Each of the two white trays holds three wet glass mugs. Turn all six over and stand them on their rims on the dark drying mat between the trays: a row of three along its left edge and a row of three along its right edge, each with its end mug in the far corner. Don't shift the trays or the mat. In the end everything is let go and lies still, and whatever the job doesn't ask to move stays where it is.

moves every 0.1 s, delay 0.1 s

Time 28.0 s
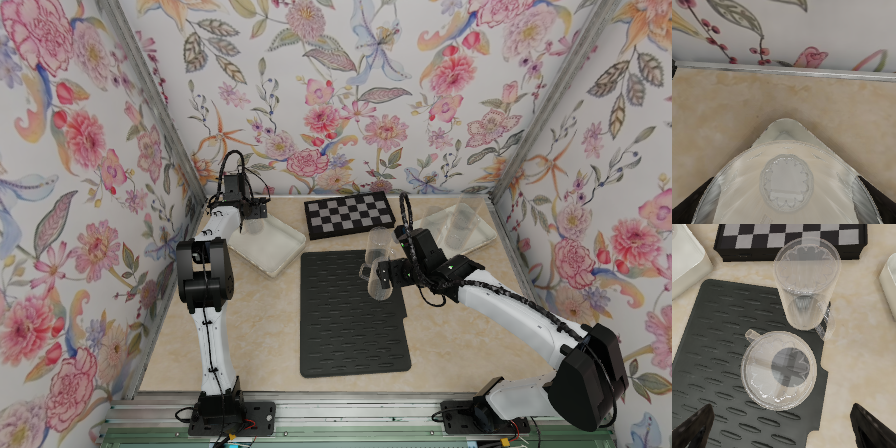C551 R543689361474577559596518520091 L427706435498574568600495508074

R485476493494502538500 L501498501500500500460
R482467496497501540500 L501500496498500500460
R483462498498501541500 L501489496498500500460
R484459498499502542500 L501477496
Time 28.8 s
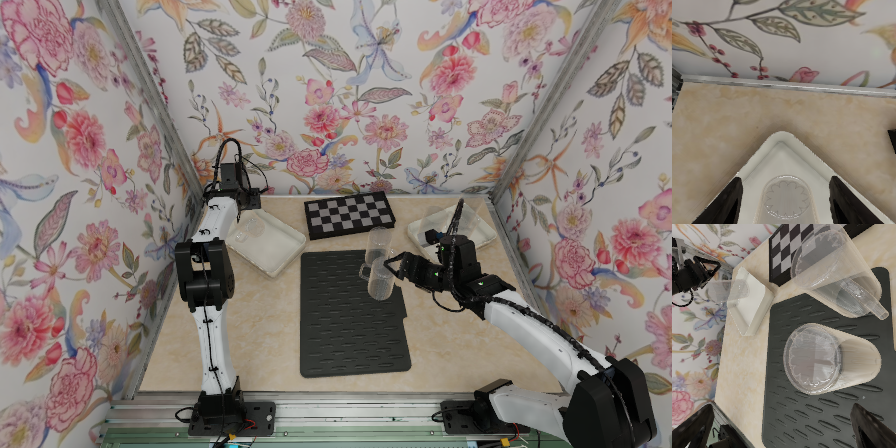C551 R538683358436552556564577502091 L428690438503571571599488507035

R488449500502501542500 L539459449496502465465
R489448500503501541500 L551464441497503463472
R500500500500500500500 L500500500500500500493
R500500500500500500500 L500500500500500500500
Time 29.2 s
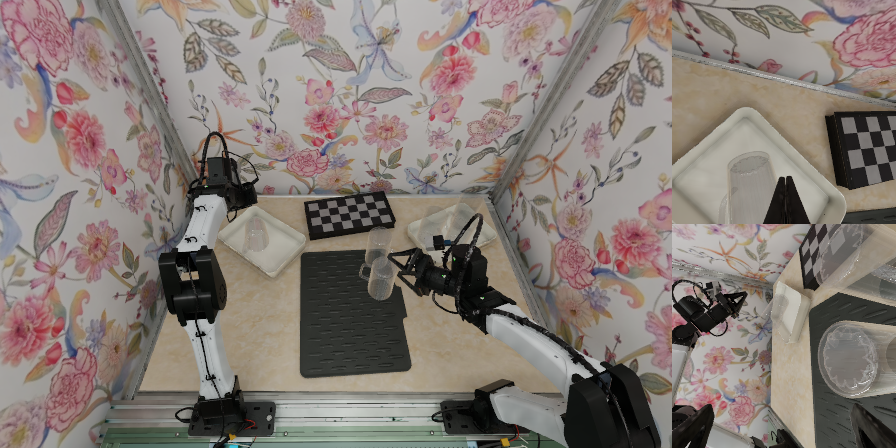C551 R535679358426534558539592495091 L437681424523571567592462509000

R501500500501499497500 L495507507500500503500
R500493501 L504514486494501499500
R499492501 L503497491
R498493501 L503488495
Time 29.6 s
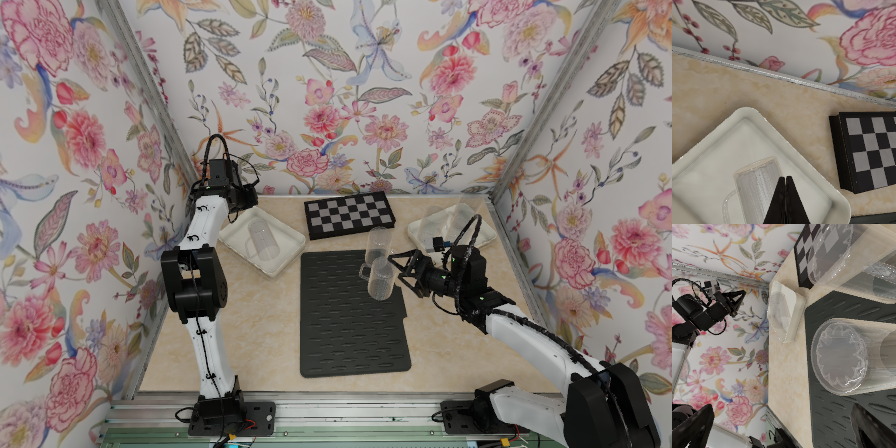C551 R536681358427538557542590494091 L435686427520573566593465510000

R498493501 L503487495
R498492501 L507493488499498503540
R499493501 L511499481496495506540
R499493501 L514509471493491512540
R499494500 L519518466490487515540
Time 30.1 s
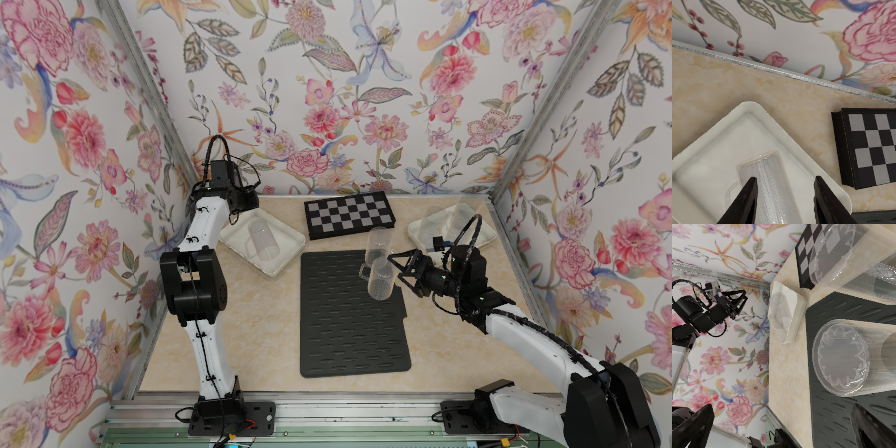C551 R536680358427537558542591495091 L437687423515575564594470513046

R499495500 L519526460487484518540
R499496500 L514528458486480521527
R499497500 L509528457486479522510
R499497499 L505527457486478522500
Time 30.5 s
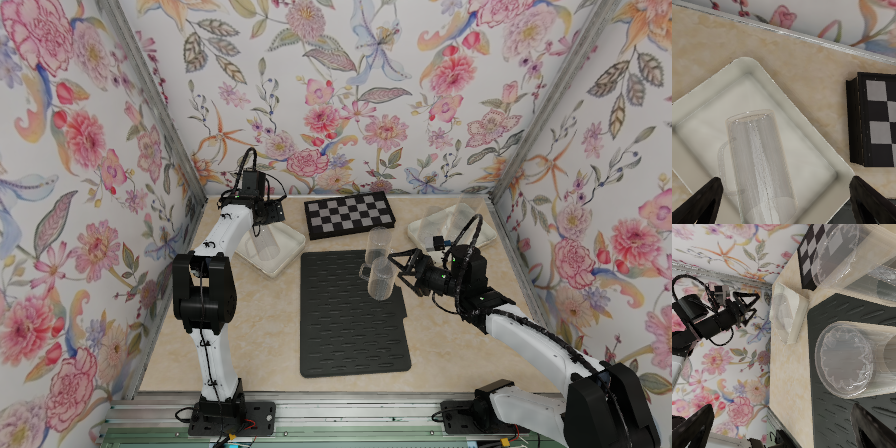C551 R536680358427536558542591495091 L448696411495584554596489526091

R499497499 L500522460488479520500
R500498500 L497520464489481518500
R500498500 L491517473491485514500
R500498500 L488516481493489510500
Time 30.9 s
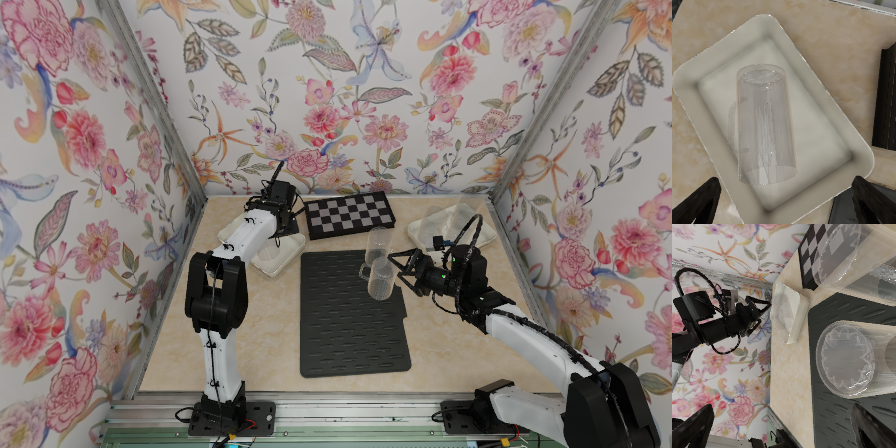C551 R536680358427536558541591495091 L452699402476586545592506539091

R500498500 L488514488494493507500
R500498500 L490514491495495506500
R500498500 L492514492495496505500
L493514493495497505500
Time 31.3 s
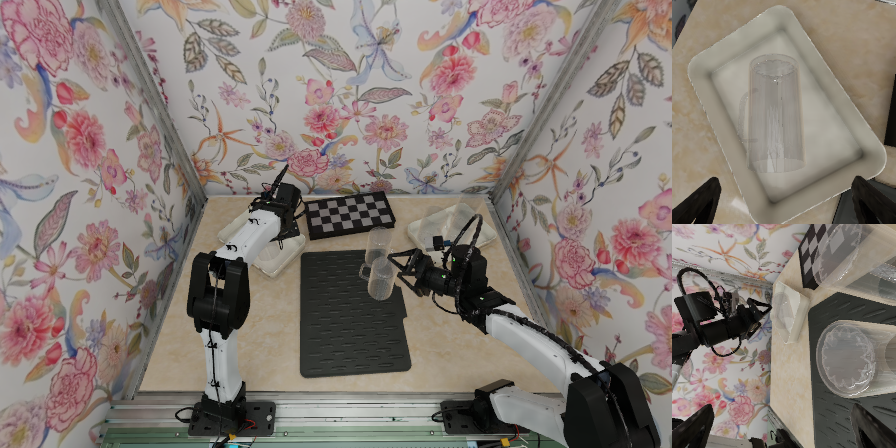C551 R536680358427536557541591495091 L450700400471585544590509543091

L494513494495498504500
L496509495496499502500
L498504497
hold
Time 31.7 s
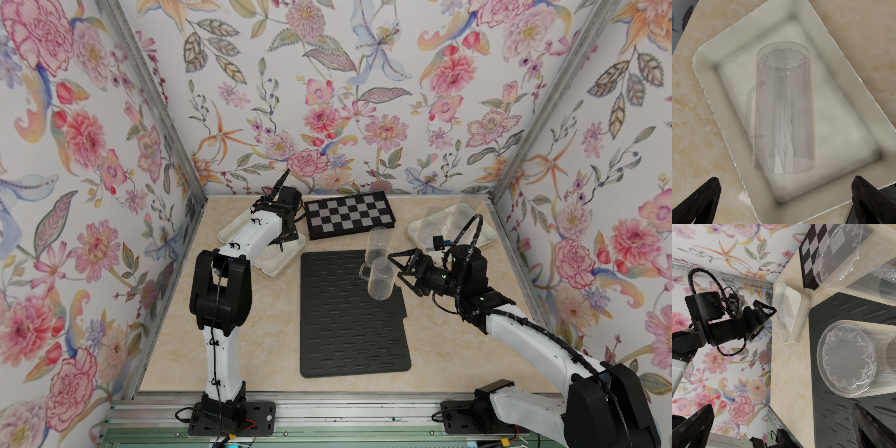C551 R536679358427536558541591496091 L449703399468586539589513544091

hold
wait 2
R499493500500501505500 L493514508
R499486500500501510500 L487528516501500499500
R498478500501501517500 L483539522
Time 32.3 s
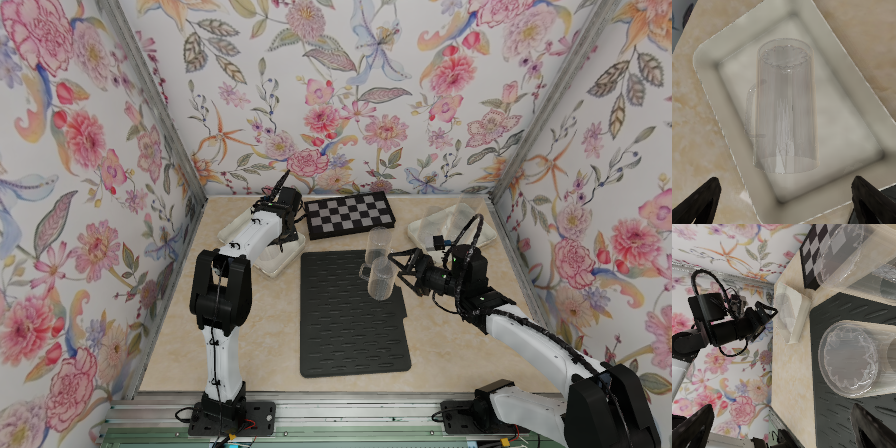C551 R535677358426534558538592496091 L448706399467586539588514545091

R497474500501501521500 L481542525
R497475499499501523500 L486534525503502498500
R497474499499501524500 L490526526504503498500
R498476499500501522500 L494517524505503498500
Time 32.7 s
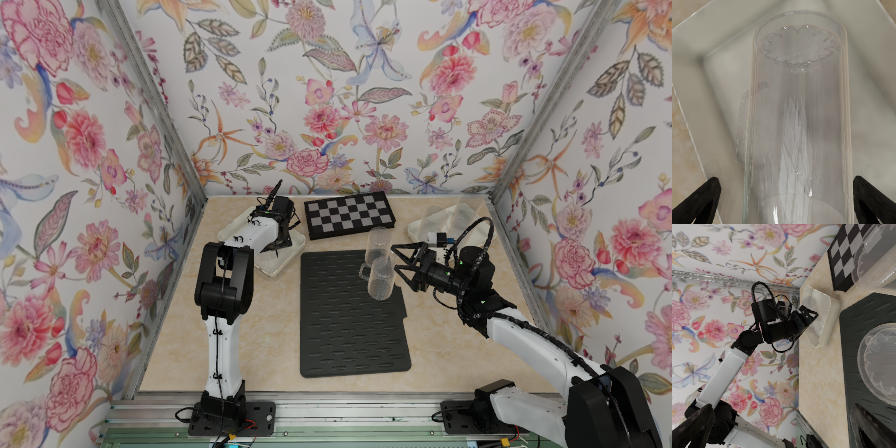C551 R533668359422517560518598497091 L441720403465587536587516546091

R499479499500501520500 L495513522504503498500
R491489505498501514500 L499504517504503498500
R484498511497501508500 L502497513503503498500
R479506515495501503500 L504493510503503498460
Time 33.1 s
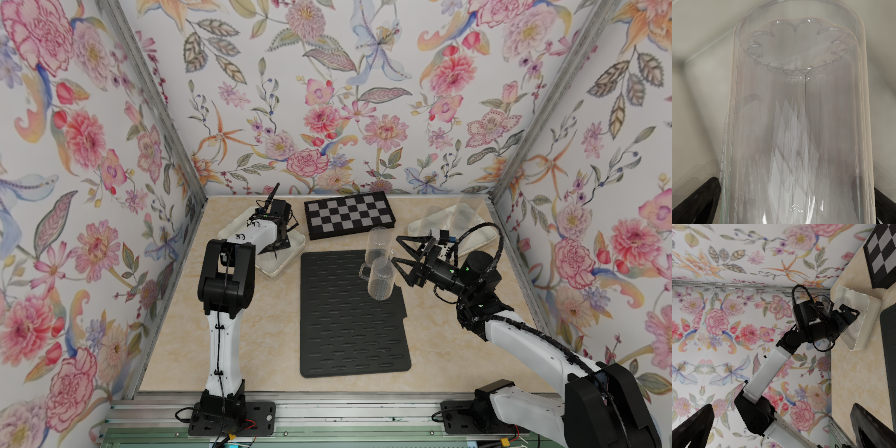C551 R531662359420504559503600497091 L439724406465587536587516546091

R480503519496502501500 L505492509503503498460
R489499515499503501500 L505491508503503499460
R496501511499504501500 L505491508503503499460
R500504506499503501500 L505479508503503499460
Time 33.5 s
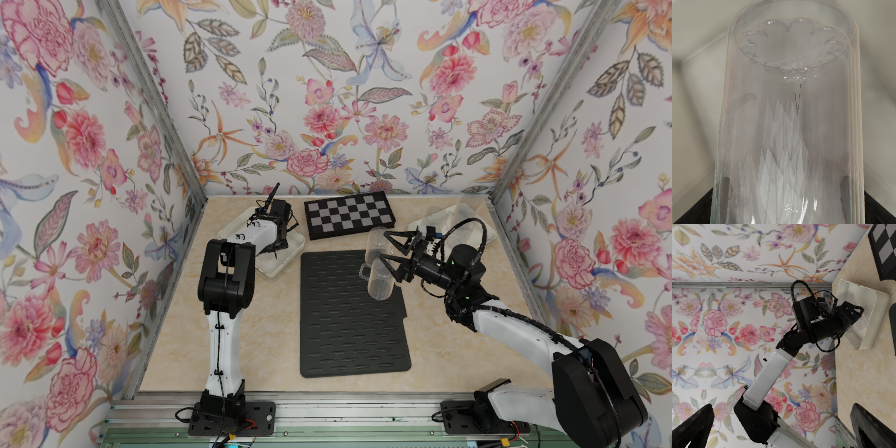C551 R526661362419505559502600495091 L439724406466587536587515546075

R500505505 L504468508503503499490
R499506504 L504451508505509502490
R499507504 L505435510508516506490
R499506503 L510426508512524510490
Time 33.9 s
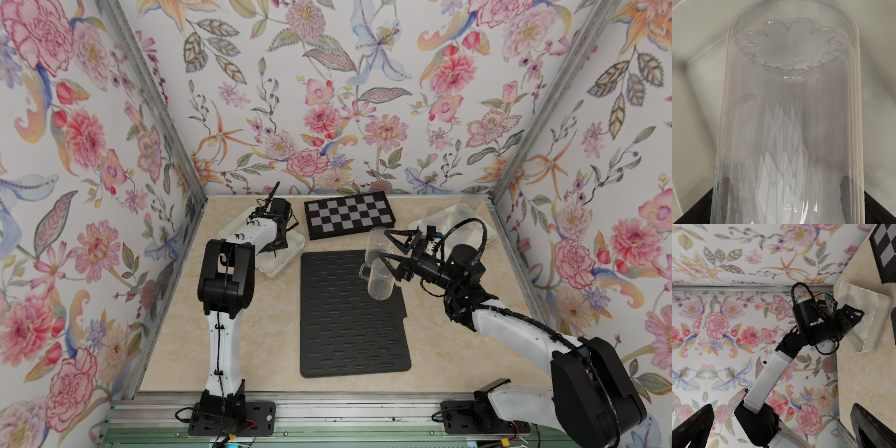C551 R525662363420504560501600495091 L439721405466587536589518542075

R500504502 L515422505516530513490
R501503501 L524430501517533516490
R500503500 L531437502518535517490
R500503499 L536442503520535518490
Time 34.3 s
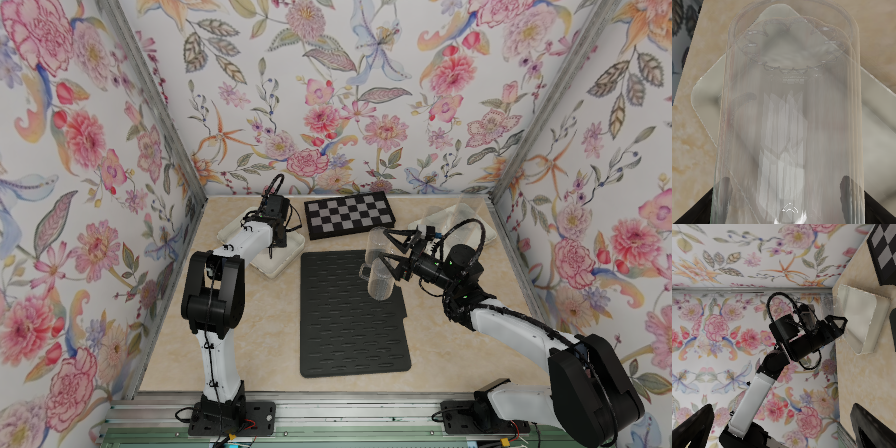C551 R525662364421504561501600495091 L444706401469580551595527516075

R500503499 L538443502521535518490
R500503499 L540442502522535517490
R500503499 L542440502524535516490
R500503499 L543439501524535515490
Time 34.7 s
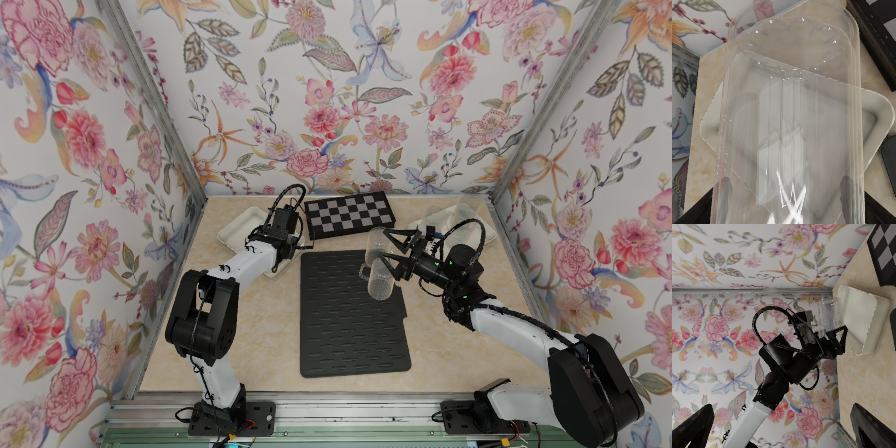C551 R525662364421504561501600495091 L454700395477570567589542486075

R500503499 L546440500524536515490
R500502499 L548440499524536514490
L549440497524537514490
L550440494524537513490
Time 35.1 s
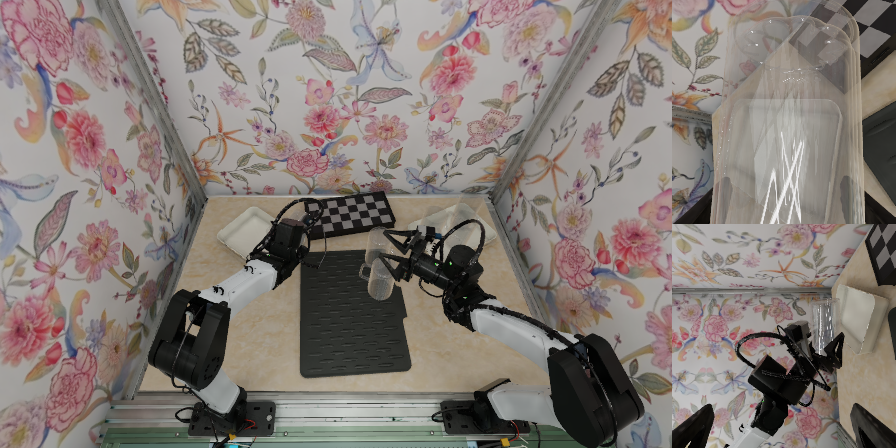C551 R525663364421505561501600494091 L465693391492560579572558463075

L551439492524537513490
L552439491524538512490
L552440489523538512490
L552441487523538512490
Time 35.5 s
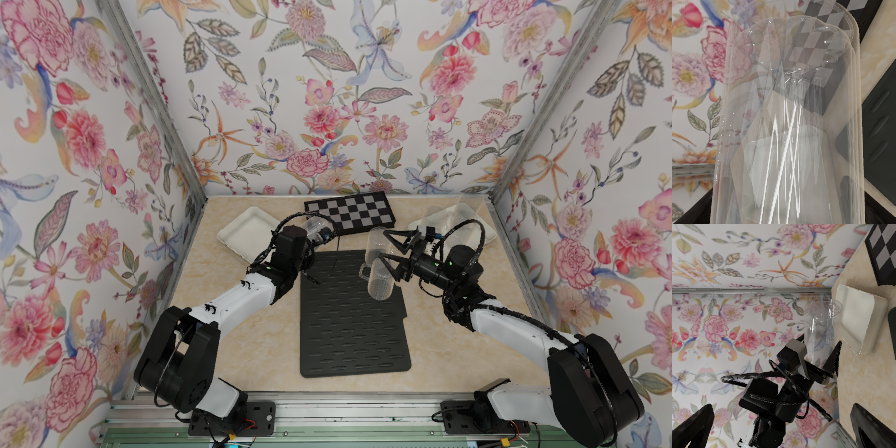C551 R525663364421505561501600494091 L477686387512552585547572449075

L552442484523538513490
L552443482522538512490
L550444481522538512490
L547445482520534509490
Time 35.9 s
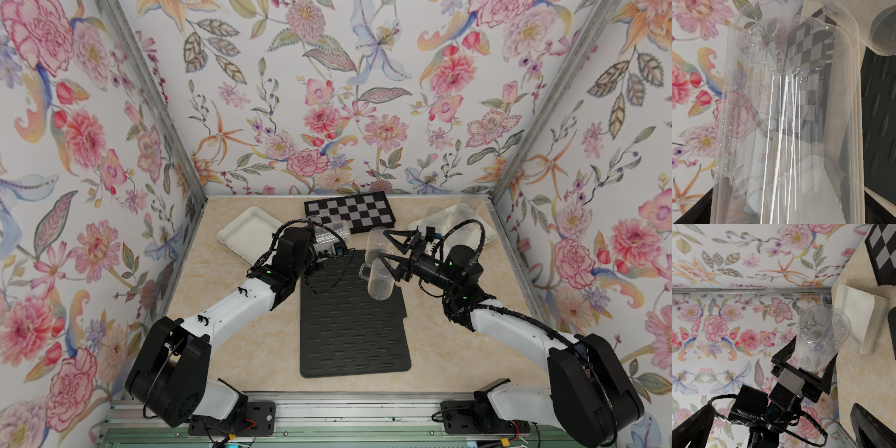C551 R525663364421505561501600494091 L489680382532548582517582445075

L545443483519530507490
L534445488517522502490
L523450492515515498490
L514457496512509496490
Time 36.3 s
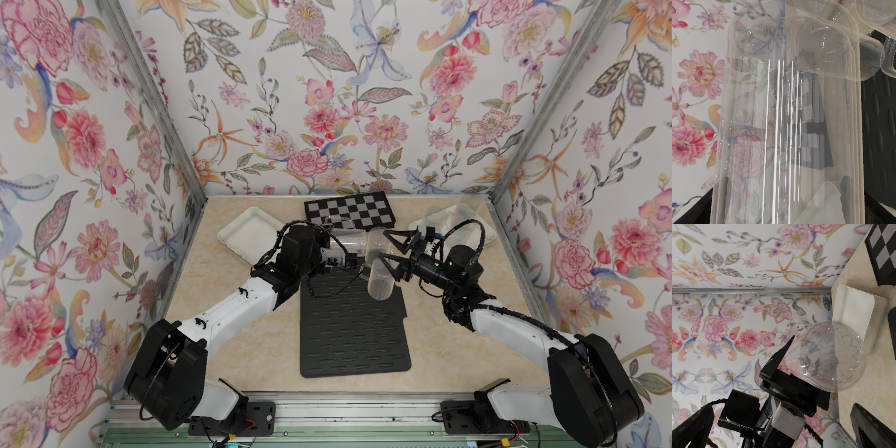C551 R525663364421505561501600494091 L497676379545547576498586448075

L511459498511507495490
L511458498511506494490
L511457499512506493490
L509460499511505493490
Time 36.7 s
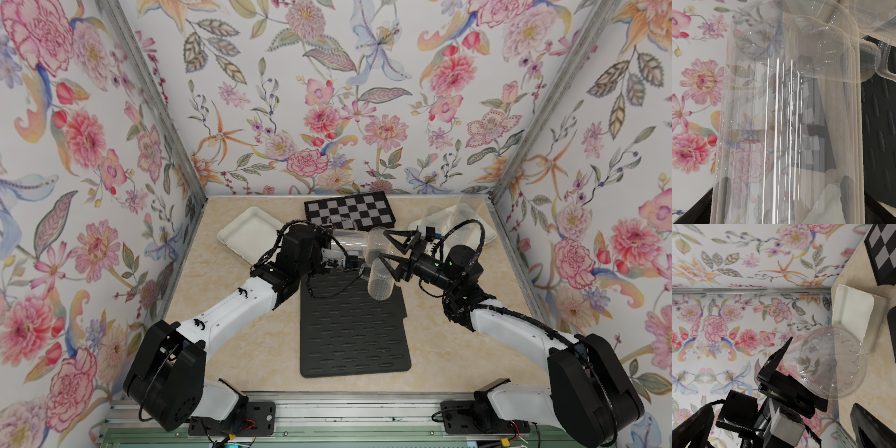C551 R525663364421505561501600494091 L498673379547545576496587451075

L507470500508503494490
L505484501505502496490
L502496501
L500502501
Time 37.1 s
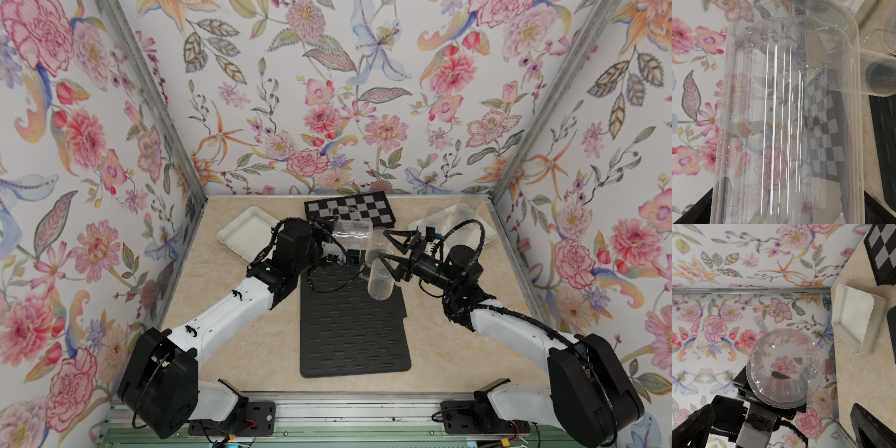C551 R525663364421505561501600494091 L501664379552536577500591458075

L499504501
L499506501
L499506501
L499506501
L499506501
L499506501
L499506500
L499506500
R493498500499503501500 L499505501
R486496500498506502500 L499505500
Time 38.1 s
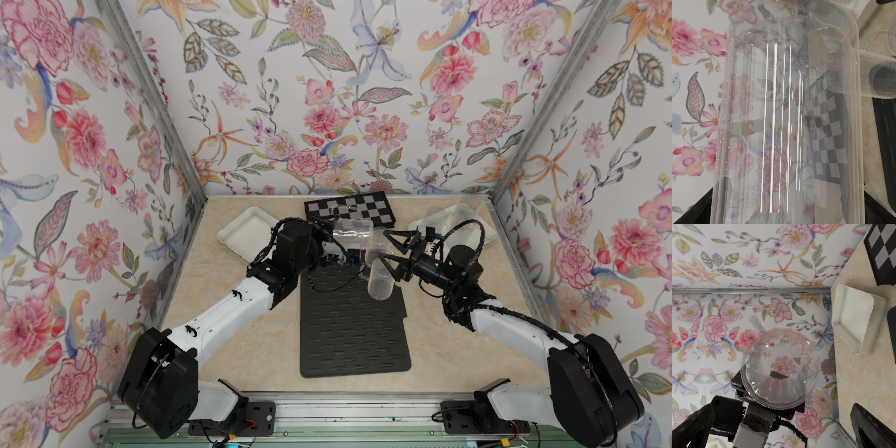C551 R525663364421505561501600494091 L501664379552536577500591458075

R478496510498506502500 L499505501
R476495522498506501500 L499504500
R476494533498506501500 L499503500
R476494533499505501500
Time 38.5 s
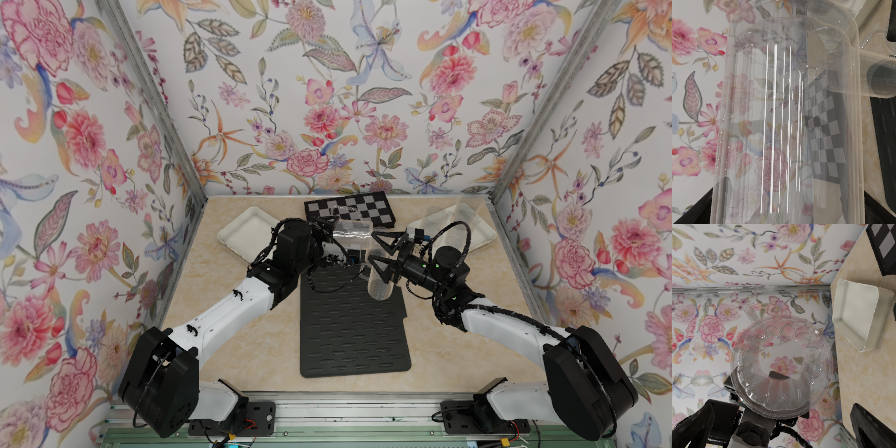C551 R516663366422507562501600491091 L501665379552536577500591458075

R480495527499504501500
R483496523500504501500
R490495517500504501460
R495495512500503501460
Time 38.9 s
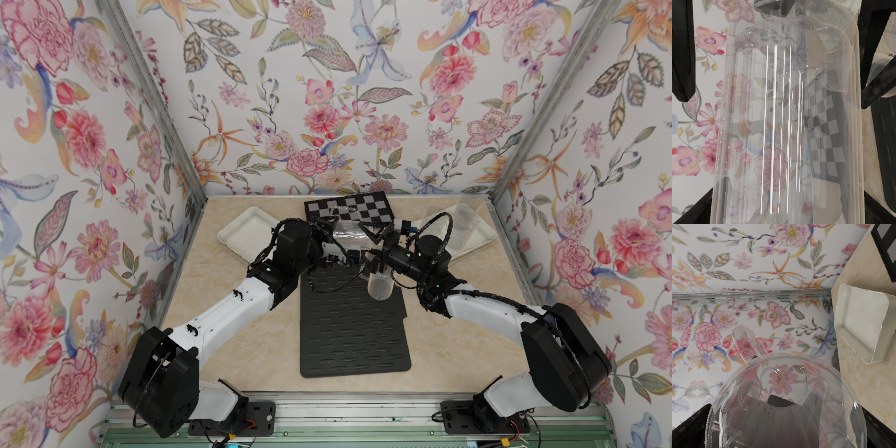C551 R510663371423508563502599490074 L501665379552536578500591458075

R499495509500503501460
R499494508501502501460
R499495508501502501460
R499494508501502501460
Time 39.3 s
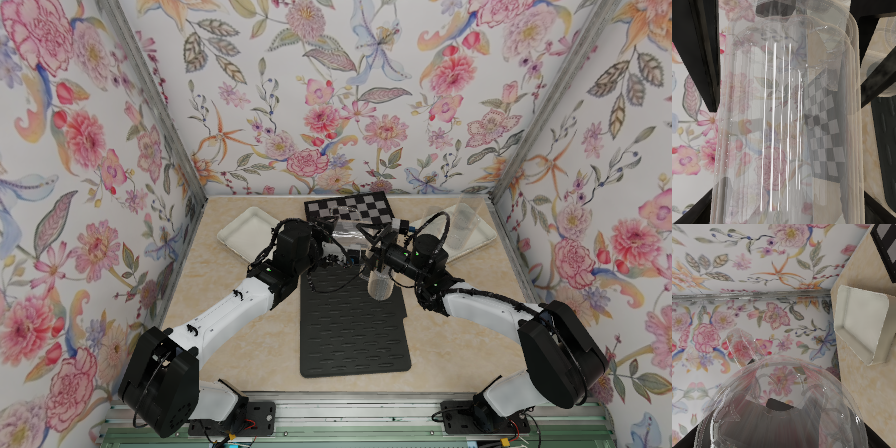C551 R510663371423508563502599490073 L500665379551536578500591458075

R501494507
R503495505
R504495503501503502490 L503500498
R505495502 L503500498
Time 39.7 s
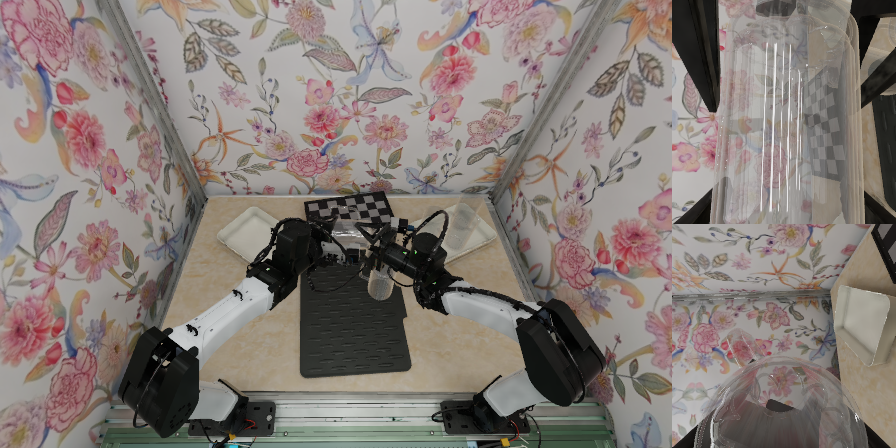C551 R509663372423508563502599490073 L500665380550536578501591457075

R505495502 L502500498500502501518
R506495503 L502500498500501501518
R507495502 L494500486499502501516
R505495500 L483500475498500502500
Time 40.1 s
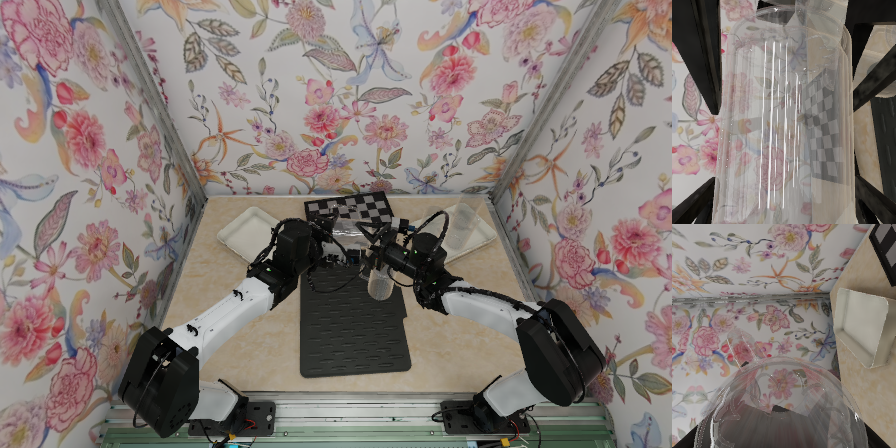C551 R510663373424508564502599489073 L501665379552536577500591457091

R504495499 L472496465498499502500
R504495498 L466492461498498502500
R513495495501499499490 L470489466498498502500
R521495492501499497490 L475492471498499502500
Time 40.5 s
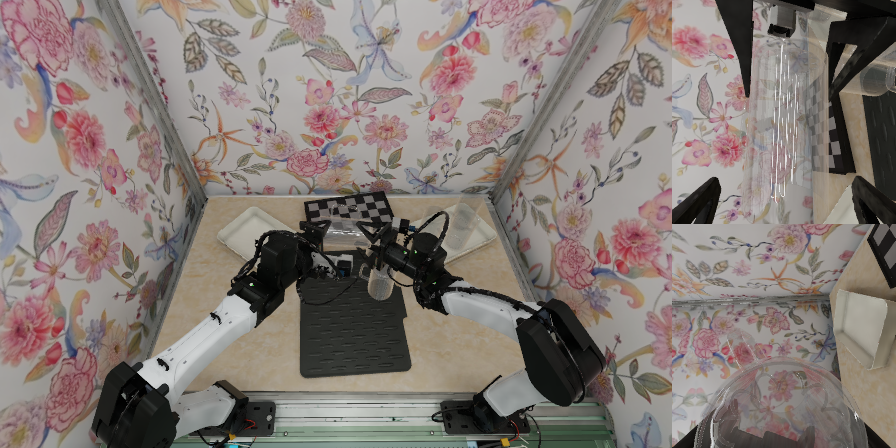C551 R510664373425509565502599489073 L494658366554533578501592461091

R527497486502501492490 L482502484496498503500
R527497479504501487490 L487512493495498504500
R521503469505499480490 L490517500494497504500
R518511463505498474490 L491516502495497504500
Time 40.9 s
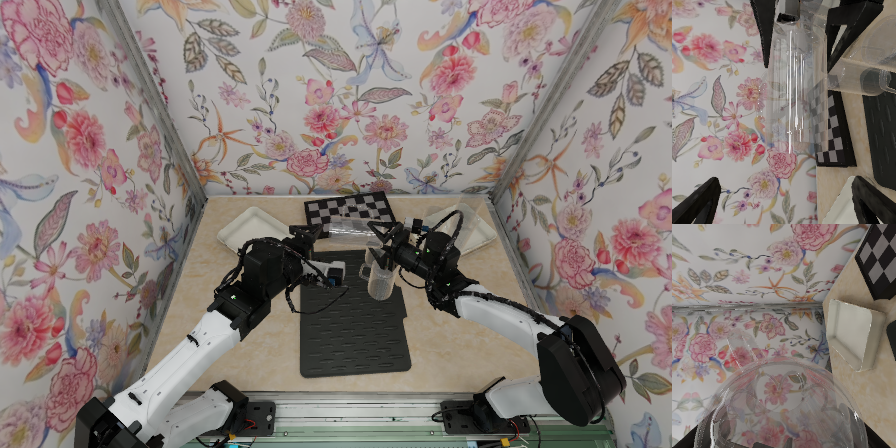C551 R519661370428514568510599490073 L492655362555532577501592461091

R518516460505498468490 L492514503496497503500
R520519460505498464490 L492512503497497503500
R520526459505497461490 L493510503497497503500
R521528460505496459490 L495507502498498502500
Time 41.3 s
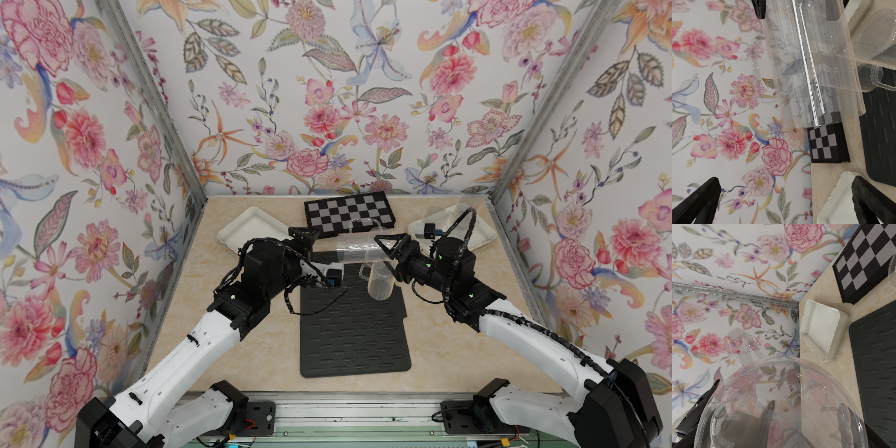C551 R525664358433530568538592496073 L490657362553535577500591458091

R521528461505493458490 L497503502
R522528462506492458490 L498501502
R521533468506490458490
R520538472506489459490
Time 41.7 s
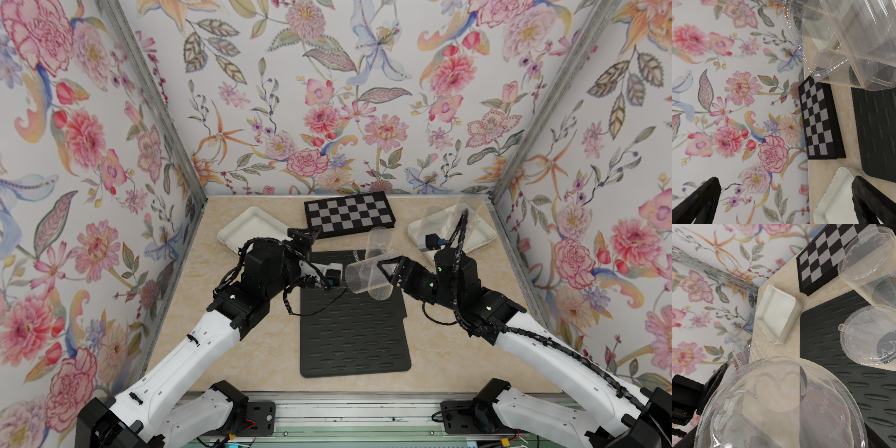C551 R531671346444551565570571505073 L490658362552537577499590457091

R518541480506487459490
R515541486506486460490
R512541492506485462490
R509541495505483462490
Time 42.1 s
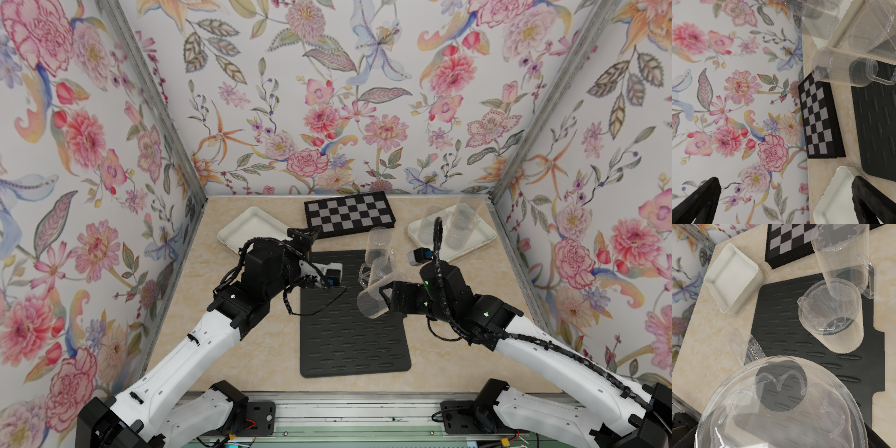C551 R537684340458569560590539518073 L489658362552537577499590457091

R508536498505483466490
R507532500504483469490
R506531501504486476490
R505532501504488481490
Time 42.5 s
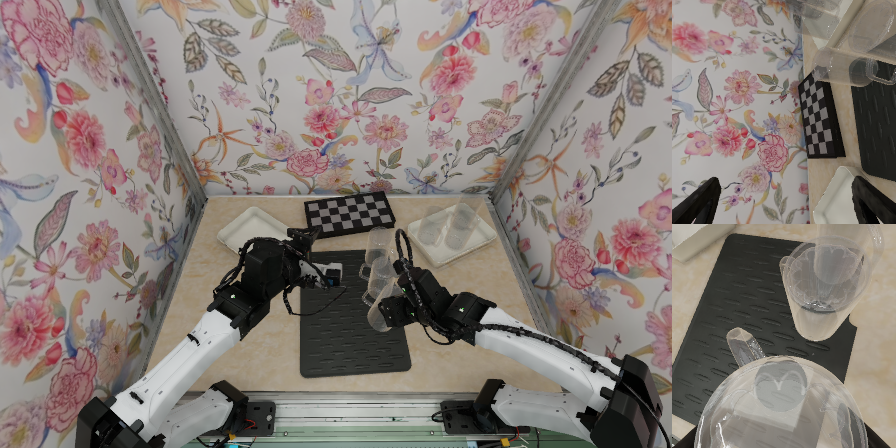C551 R539696340472579555594509534073 L489658362552537577499590457091

R504529500503492488490
R503529500502495493490
R502519500502498497490
R500510501
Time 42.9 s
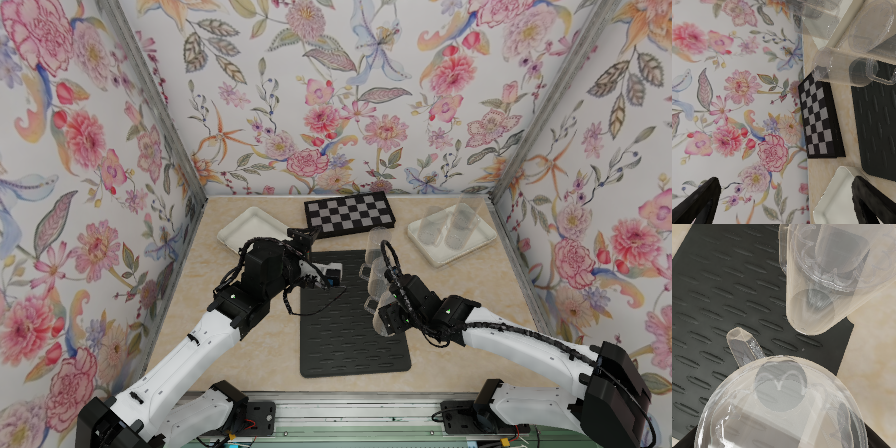C551 R541704340477580555592500539073 L489658362552537577499590457091

R500504501
R501504500
R502505499
R503506498
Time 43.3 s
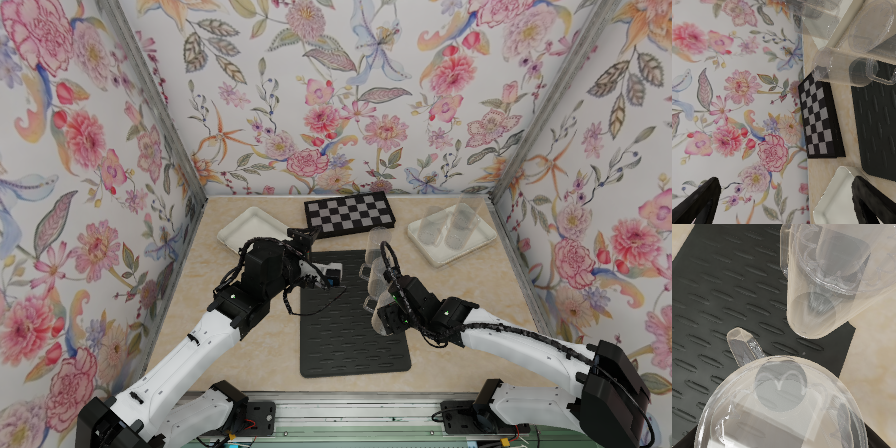C551 R540703341476579556592500539073 L489658362552537577499590457091

R502505498
R502504498
R502503499
R502503499
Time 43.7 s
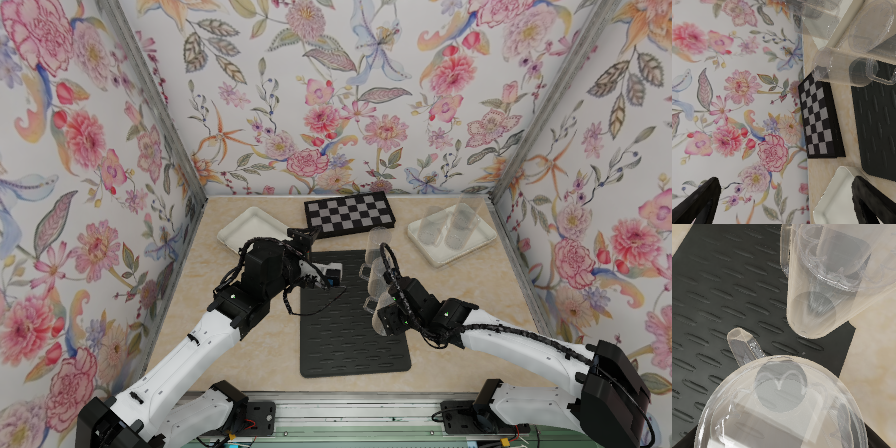C551 R540704341476579557592499540073 L489658362552537577499590457091

R502503499
R502503499
R502503498
R502504498499500499520
R502504498499500499520
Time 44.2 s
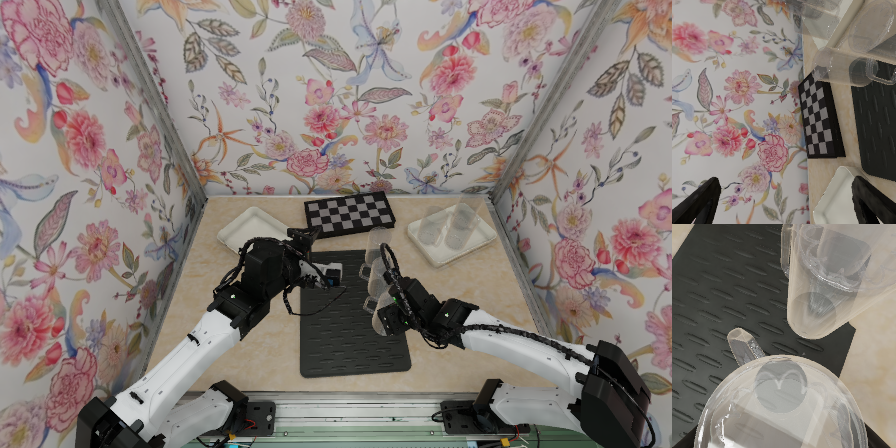C551 R540704341476579557592499540074 L489658362552537577499590457091

R506488490499500499518
R507467484500500501500
R513449475500500503500
R518437470499500504500
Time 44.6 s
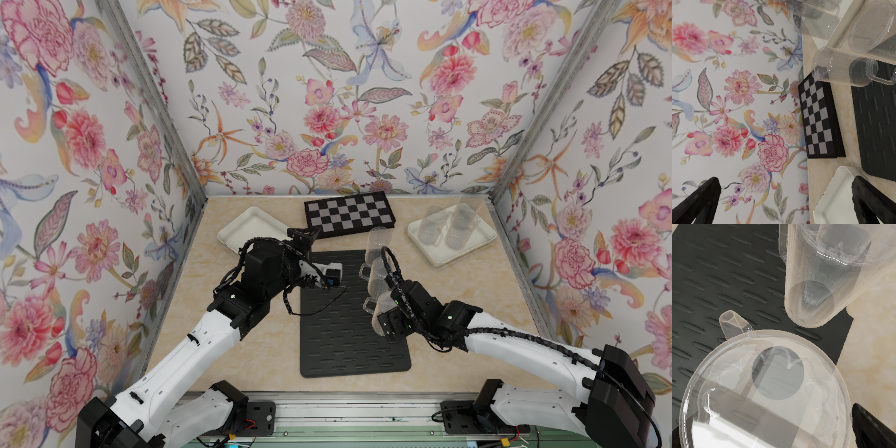C551 R542702337477580555591498541091 L489658362552537577499590457091

R529445493496504501500
R537457517493507497500
R536472543494513496500
R528478554497514497500
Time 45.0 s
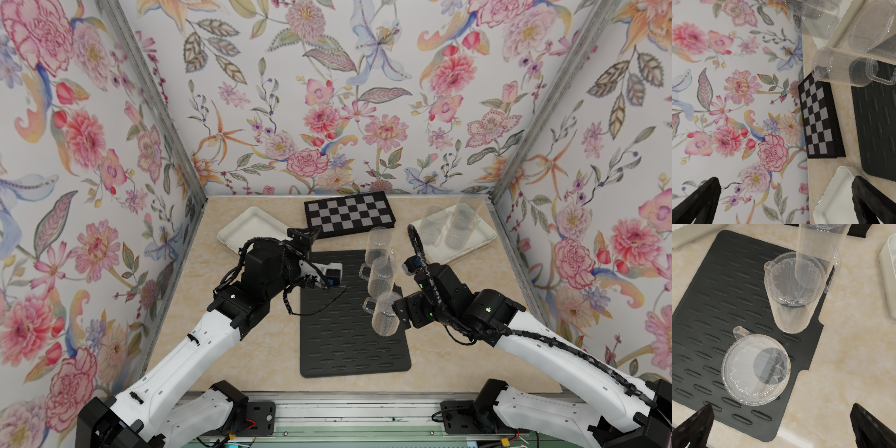C551 R553682342481579558595500530091 L489658362552537577499590457091

R520482557500514499500
R518478560503515500500
R518473565506517501500
R519469570508519501500
